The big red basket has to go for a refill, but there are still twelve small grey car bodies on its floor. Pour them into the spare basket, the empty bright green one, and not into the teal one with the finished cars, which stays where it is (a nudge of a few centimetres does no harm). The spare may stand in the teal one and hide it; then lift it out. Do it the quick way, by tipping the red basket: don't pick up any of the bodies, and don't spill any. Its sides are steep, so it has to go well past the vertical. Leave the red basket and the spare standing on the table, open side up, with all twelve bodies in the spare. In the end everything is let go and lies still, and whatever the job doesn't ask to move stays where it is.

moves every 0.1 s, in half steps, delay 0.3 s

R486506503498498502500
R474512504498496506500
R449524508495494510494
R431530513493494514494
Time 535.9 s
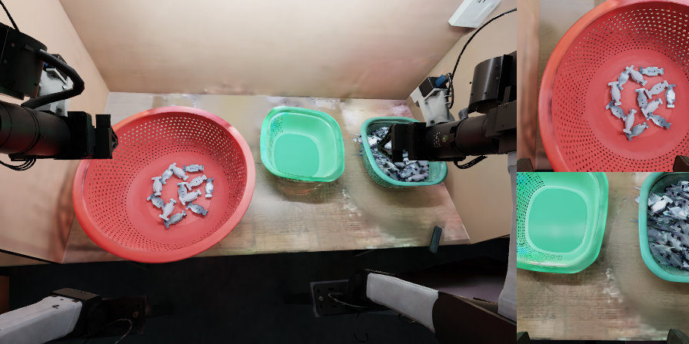C561 R587597322496589546600499509092 L434598316493587549600503508092

R427528513493494516500
R427530515493496516500
R423532515493496518500
R417534514491496519500
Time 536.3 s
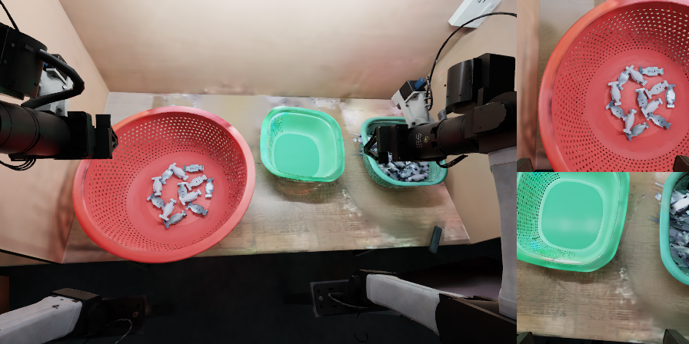C561 R577602324490590542599504515087 L434598316493587549600503508092

R415534512491496519494
R413534512491496519494
R413532510491496519500
R413532508489496519500
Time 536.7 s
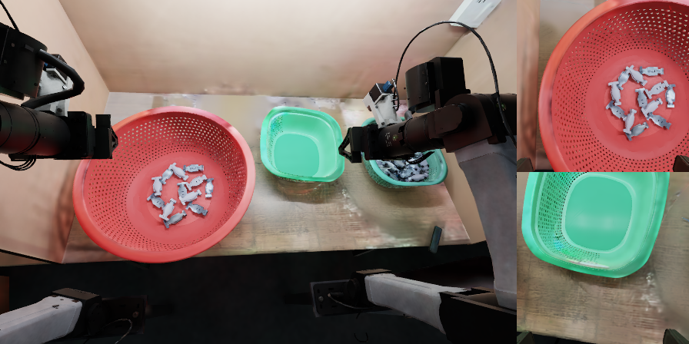C561 R564608327482591538597511520083 L434598316493587549600503508092

R411534508489496519500
R411534506489496519500
R412534504489496519493
R414534504489496519493
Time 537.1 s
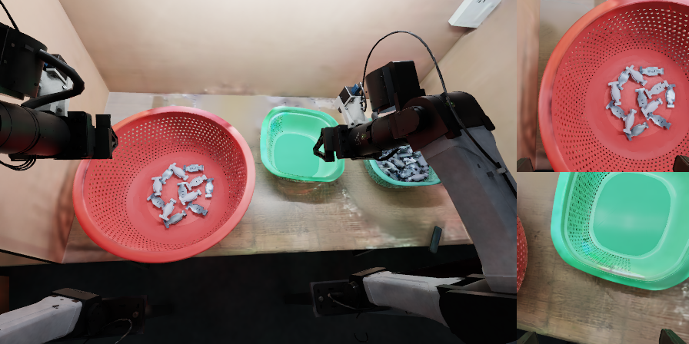C561 R553613329475591534596518523082 L434598316493587549600503508092

R414534504489496519500
R412536502489496517500
R412536500487496517500
R418534498487496517500
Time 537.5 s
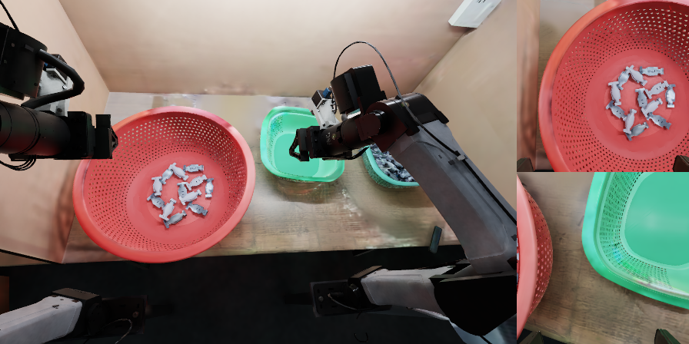C561 R539619331467590529593525526076 L434598316493587549600503508092

R440524498489498513500
R448518496491498511494
R452514499493498512494
R452516499493498512500
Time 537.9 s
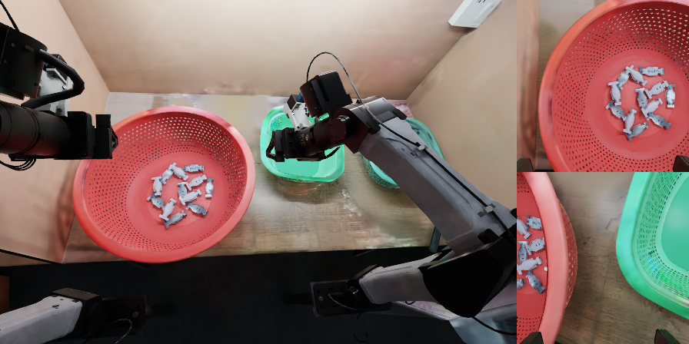C561 R527626332461589524591533527074 L434598316493587549600503508092

R458516497493498510500
R464514495493498508500
R468510494495498508500
R470508496495498508500
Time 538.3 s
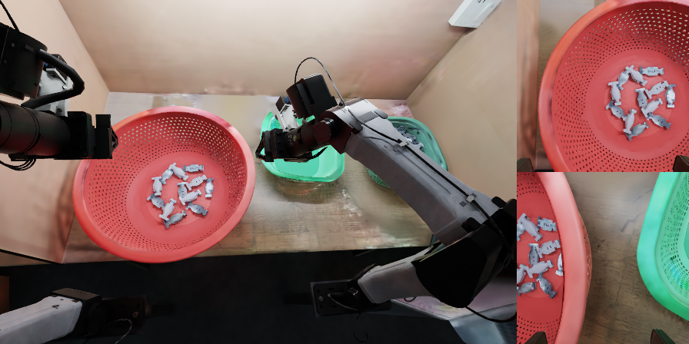C561 R522628333458588523589536527070 L434598316493587549600503508092

R472508496495496508500
R472510496496496506500
R472508496496496506500
R476504496496498506500
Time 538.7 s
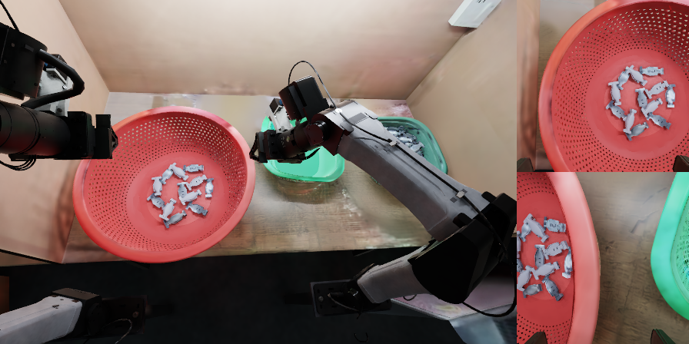C561 R519629333456587522589538527070 L434598316493587549600503508092

R482500499498498506500
R484498499
R486496499
R486498497
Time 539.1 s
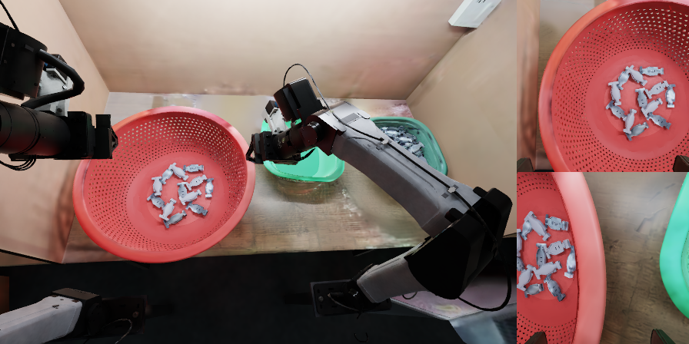C561 R517631332456587520588539527070 L434598316493587549600503508092

R486498497
R490498497
R494500498
hold
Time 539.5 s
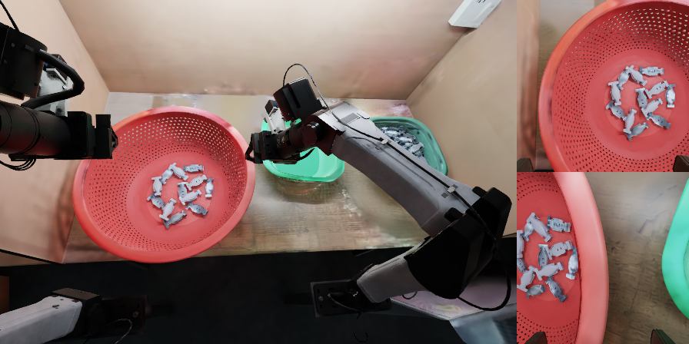C561 R516630332454587520588540527070 L434598316493587549600503508092

hold
hold
hold
R493512491500508500500
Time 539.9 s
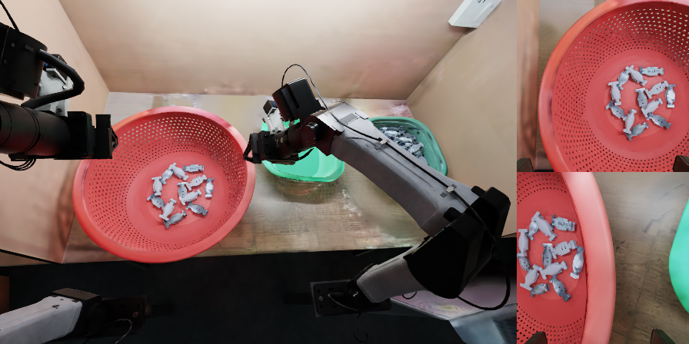C561 R515630332453586519587541527070 L434598316493587549600503508092

R485526483500514500500
R483546485498516498500
R484548495500516496500
R483554513502514496500
R479568519500510494500
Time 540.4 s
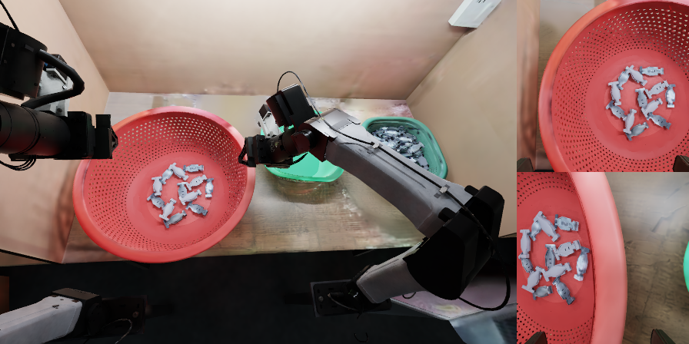C561 R510636330452585520587543525070 L434598316493587549600503508092

R479580519497508492500
R487566513497506492500
R495544512500506494500
R503522508502504494480
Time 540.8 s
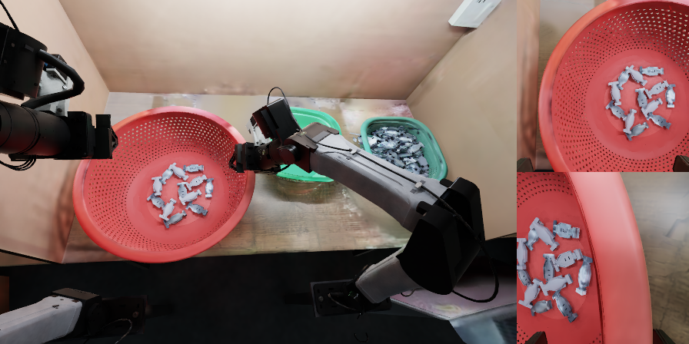C561 R505646332452585522587543522070 L434598316493587549600503508092

R508510507502504494480
R508508505502504494491
R508508505502502494500
R508508503
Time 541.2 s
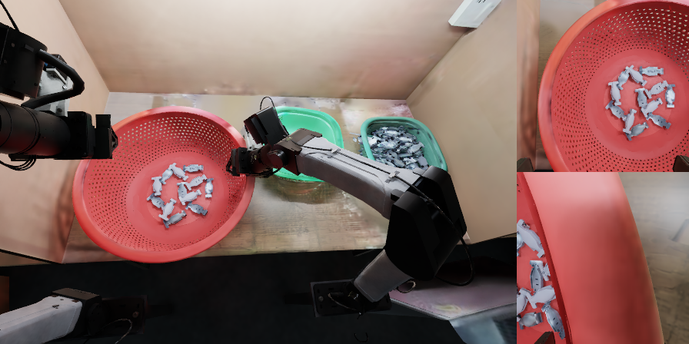C561 R504649333453586522588543521051 L434598316493587549600503508092

R508508503
R508506503500502496460
R506506502500502496460
R502504500500500498470
R500504498500498500480
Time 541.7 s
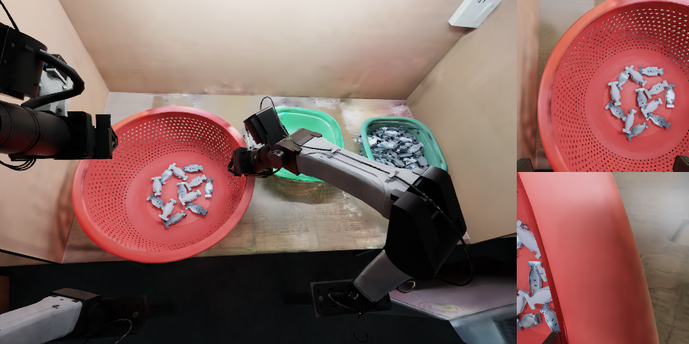C561 R504650334455586523589541521030 L434598316493587549600503508092

R500504498498500500480
R500504498498500500480
R504484496
R508466495
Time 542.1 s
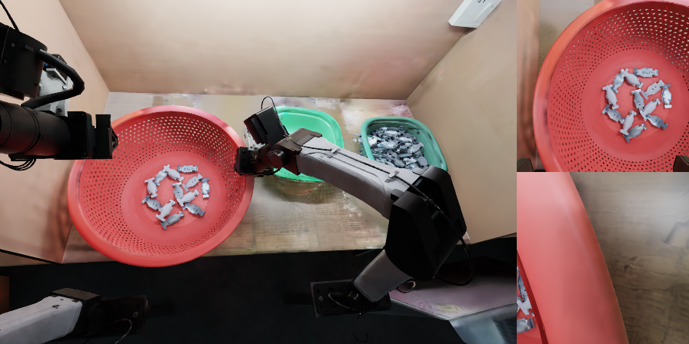C561 R505649334455586524589541520021 L434598316493587549600503508092

R506436494
R500404500
R493396508508496507490
R489396515513498511490
R485408519515498515490
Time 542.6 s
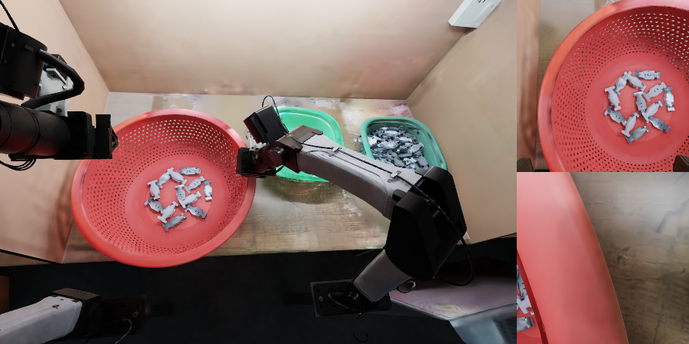C561 R507647331461590518592536517021 L434598316493587549600503508092

R483418519515500517490
R481424517513500519490
R481424517513500519490
R481424517513500519490
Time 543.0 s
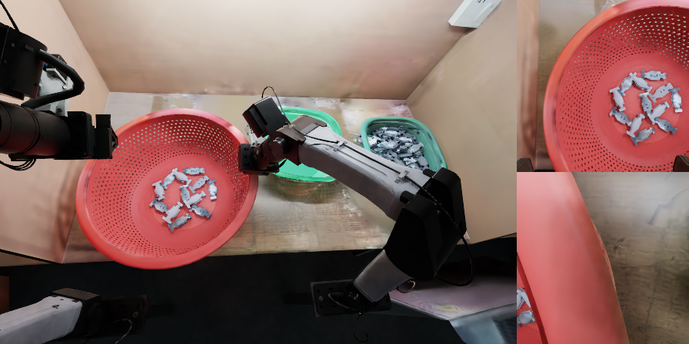C561 R508644331463591518592534518020 L434598316493587549600503508092

R481424517513500519490
R481430513511500519490
R485442507509500517490
R490460501505498512490
R492480497499498508490
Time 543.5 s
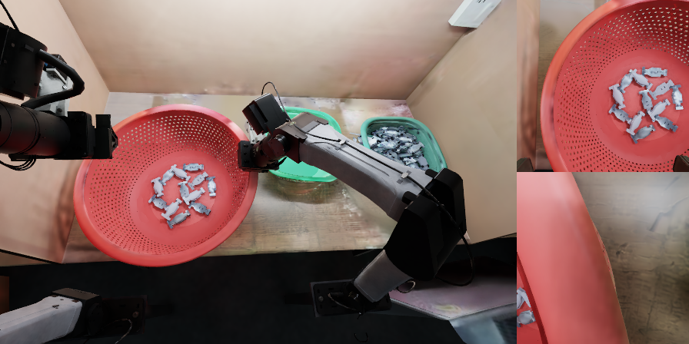C561 R507640333461590521592535519020 L434598316493587549600503508092

R494496498
R496504498
R498504500
R500504500
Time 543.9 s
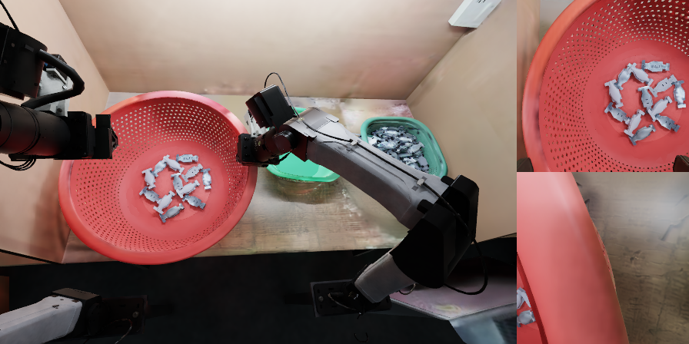C561 R505635333456587523589540521020 L434598316493587549600503508092

R500504500
R500504500
R500504500
R500504500
R502506500
R502506500
R500506500
R514498503502504498490
R526490506504506496490
R561470514510512495490
R593448523519518491490
R616426530527522490490
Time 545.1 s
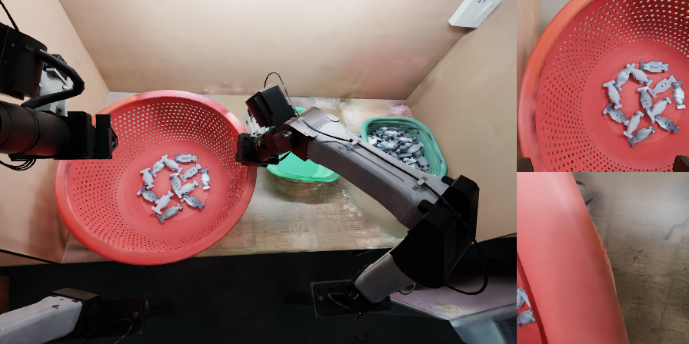C561 R506634333456587523590540520020 L434598316493587549600503508092

R626424529529524486490
R631436523527524482490
R629444523528524480490
R631444523528524480490
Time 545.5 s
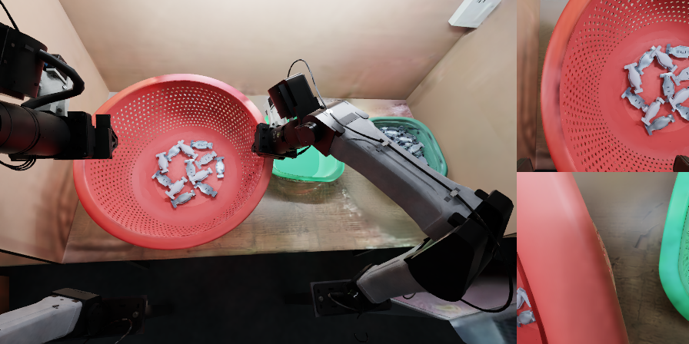C561 R520623337460585535592537514020 L434598316493587549600503508092

R633442522528524478490
R619450519526522478490
R605454516524520480490
R595456515521518481490
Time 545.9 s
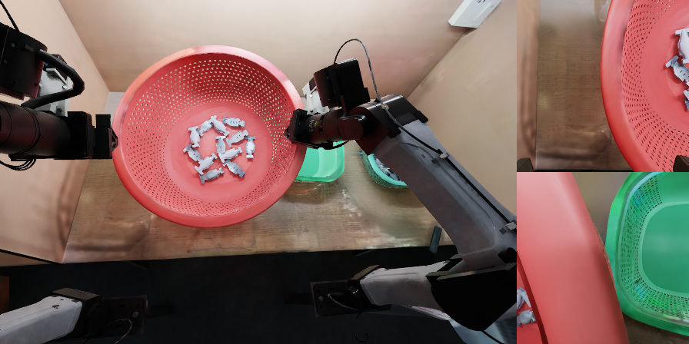C561 R541611341472581552595530505020 L434598316493587549600503508092

R568470509515514485490
R568464509517514483490
R573456511519516483490
R589446512523520482490
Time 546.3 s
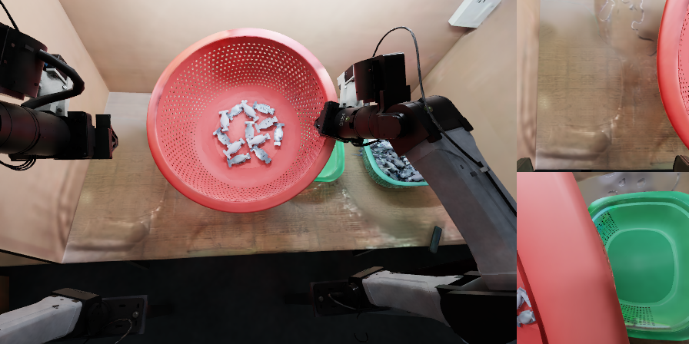C561 R553606343482578560597524499020 L434598316493587549600503508092

R572452509521518485490
R572452509521518483490
R577450512521518481490
R591444515524522480490
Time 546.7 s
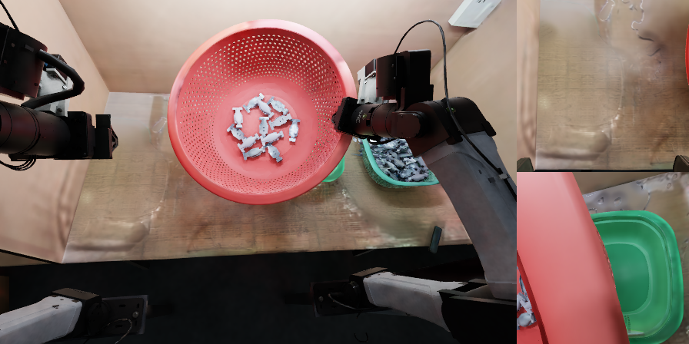C561 R562602344489574566598519494020 L434598316493587549600503508092

R573452511521518481490
R574452509522518479490
R580452510522520477490
R593448511524524476490
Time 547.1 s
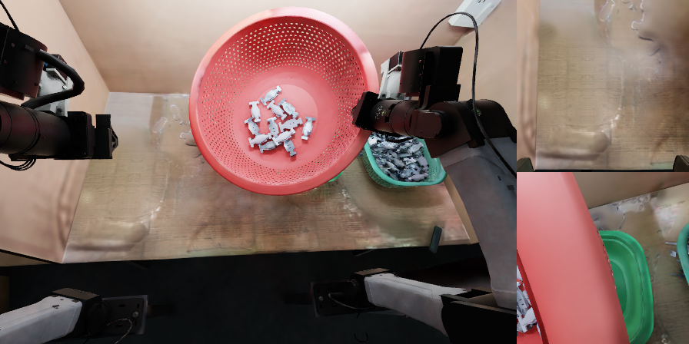C561 R572596346498569572598514489020 L434598316493587549600503508092

R602444509526526472490
R602444505526528470490
R590454500522526472490
R588464498518526469490
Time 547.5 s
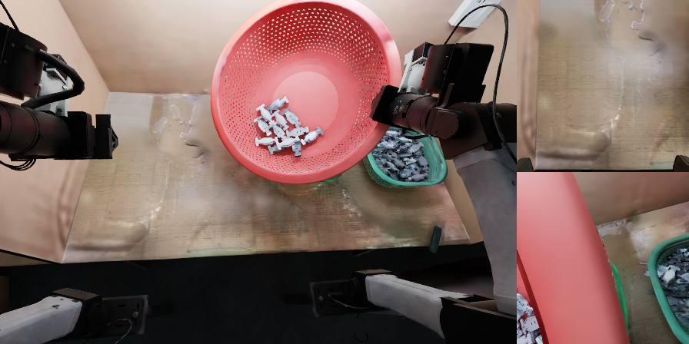C561 R582590348508561579598508483020 L434598316493587549600503508092

R584474498516524469490
R581484496512524471490
R561500490504520478490
R563496492508522474490
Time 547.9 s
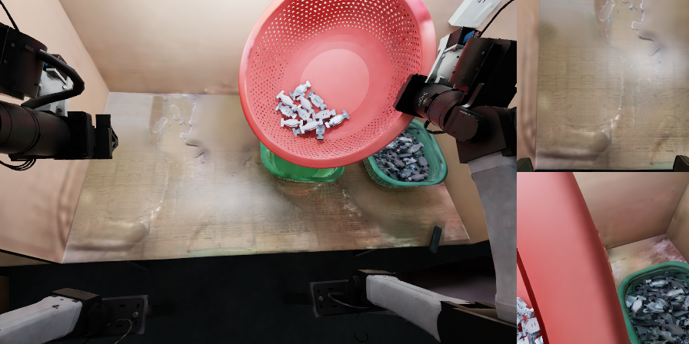C561 R594580351523545586597499475020 L434598316493587549600503508092

R571484495516524467490
R567480491518524467490
R559488482512524471490
R541502481503520480490
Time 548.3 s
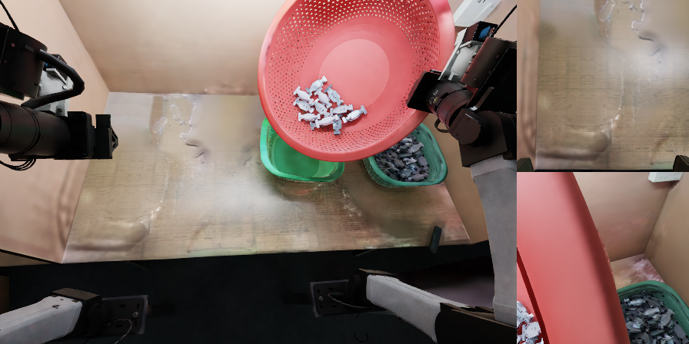C561 R601577352531534589595490471020 L434598316493587549600503508092

R531510484499518488490
R527514486498516494490
R525512488500516496490
R525512488500516496490
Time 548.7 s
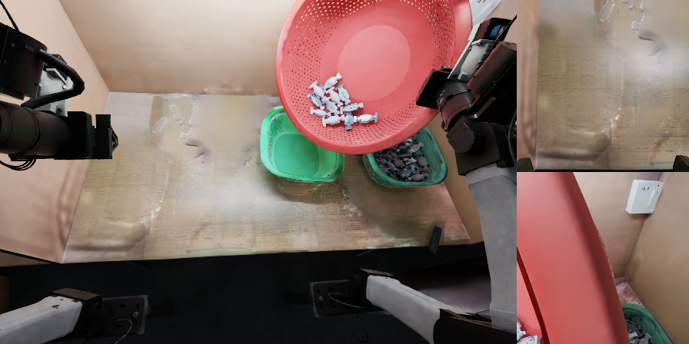C561 R604574352536527589593483468020 L434598316493587549600503508092

R525510488500516498490
R523508488500514498490
R517504489502512498490
R513500493502508500490
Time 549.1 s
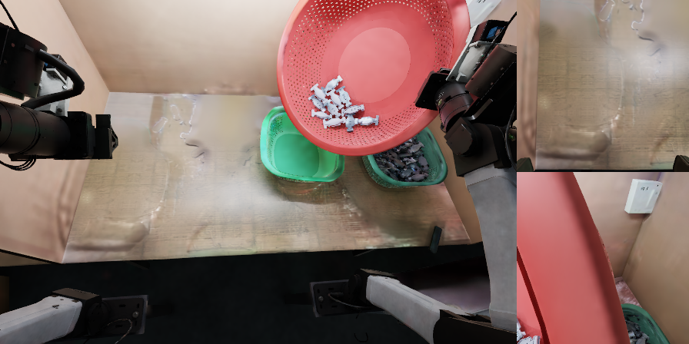C561 R605576351539527588592481466020 L434598316493587549600503508092

R506498496
hold
hold
hold
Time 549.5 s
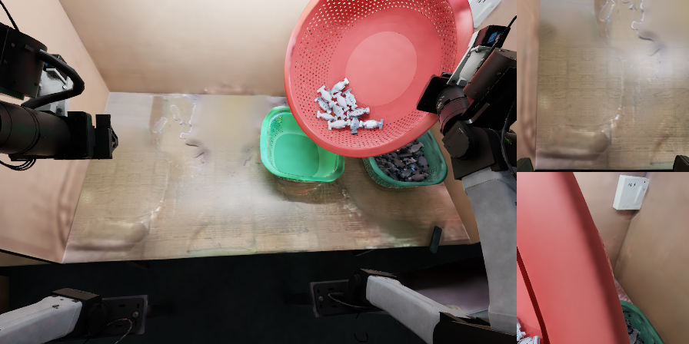C561 R607576350543526586590480462020 L434598316493587549600503508092

hold
hold
hold
hold
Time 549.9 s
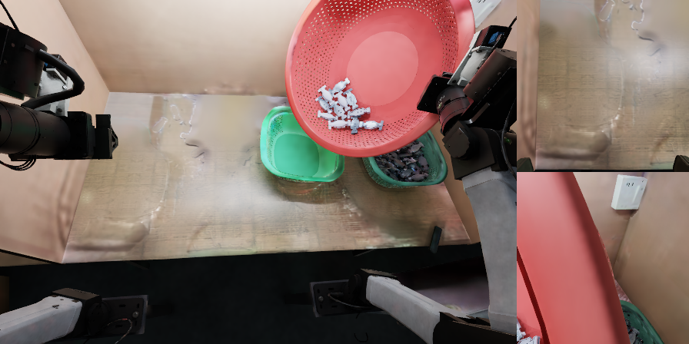C561 R607576350543526586590481461020 L434598316493587549600503508092

hold
R502492500505502492490
R508486501507504486490
R508476499514506475490
R506476494515510465490
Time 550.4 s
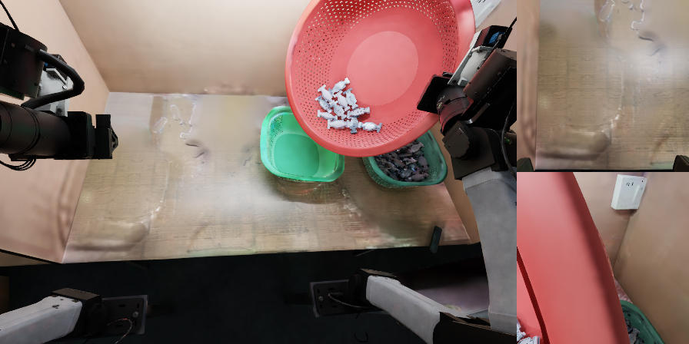C561 R607575351543524587590481461020 L434598316493587549600503508092

R485480487515504461490
R459486481513498461490
R443496478509492461490
R439498478509488463490
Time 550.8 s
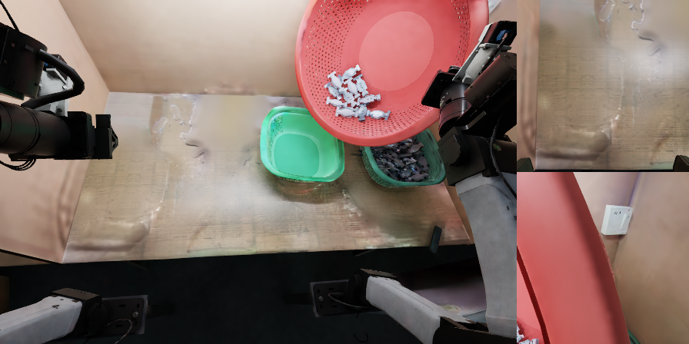C561 R608569350548506587586476454020 L434598316493587549600503508092

R443506478509488463490
R445510478509488463490
R443516478509488463490
R441518478509486463490
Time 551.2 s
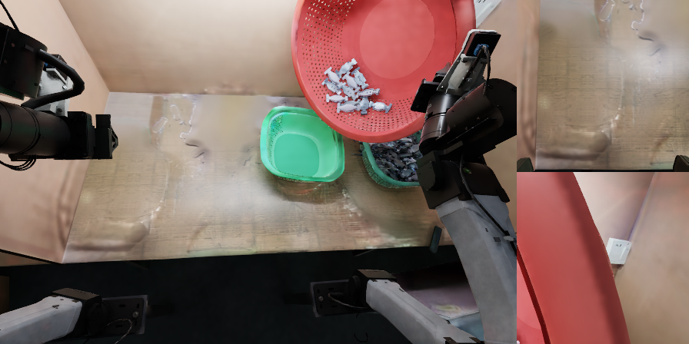C561 R598566345540485590584466457020 L434598316493587549600503508092

R440518474511486463490
R438520473513484463490
R438520469513484463490
R440524470513484463490
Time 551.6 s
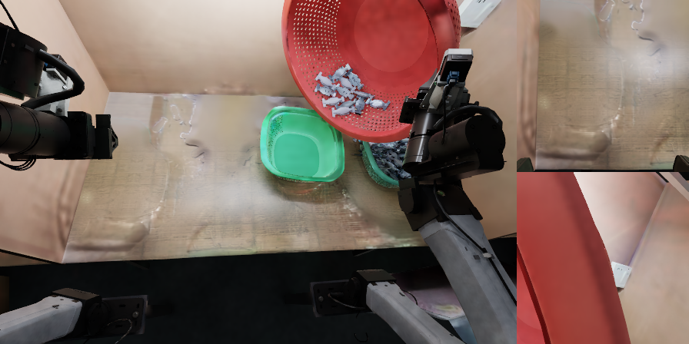C561 R591567341532471590581459458020 L434598316493587549600503508092

R444526470511484463490
R450526474509486465490
R453524479506488468490
R463520491504492476490
